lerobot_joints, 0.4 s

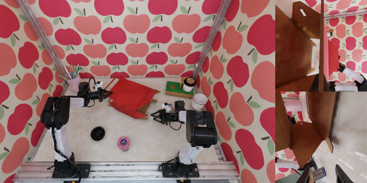R joints -5 97 39 -9 -65 27, 304 -179 68, 25 88 -40, -15 -37 -92, 41. L joints -3 121 68 29 70 -60, 463 120 134, 27 -95 -15, -10 -18 98, 3. Camera -139 -82 861, 65 1 -76, -1 -100 -2
{"right_j1.pos": -5.1, "right_j2.pos": 96.6, "right_j3.pos": 39.0, "right_j4.pos": -9.5, "right_j5.pos": -64.6, "right_j6.pos": 27.0, "right_grip.pos": 44, "left_j1.pos": -2.9, "left_j2.pos": 120.5, "left_j3.pos": 67.9, "left_j4.pos": 29.4, "left_j5.pos": 69.7, "left_j6.pos": -60.2, "left_grip.pos": 3}

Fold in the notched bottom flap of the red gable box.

{"right_j1.pos": -4.1, "right_j2.pos": 99.5, "right_j3.pos": 37.5, "right_j4.pos": -3.0, "right_j5.pos": -62.8, "right_j6.pos": 27.2, "right_grip.pos": 45, "left_j1.pos": -2.9, "left_j2.pos": 120.4, "left_j3.pos": 67.7, "left_j4.pos": 29.1, "left_j5.pos": 68.9, "left_j6.pos": -60.3, "left_grip.pos": 0}
